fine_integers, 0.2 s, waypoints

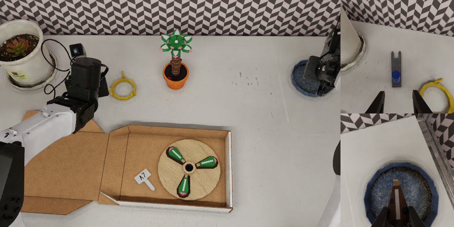R 550 -443 69, 57 -18 -80, -30 -95 1, 27. L 501 234 106, 79 20 -57, 24 -97 -1, 37. Camera -1 -5 851, 46 1 -89, 1 -100 0
54981,-44250,6936,28568,-4330,9393,2669,50092,23423,10574,-26668,-3190,-13873,3739

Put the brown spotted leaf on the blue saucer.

54980,-44249,6937,28568,-4329,9392,1598,50133,23728,9969,-26437,-3513,-13946,3800
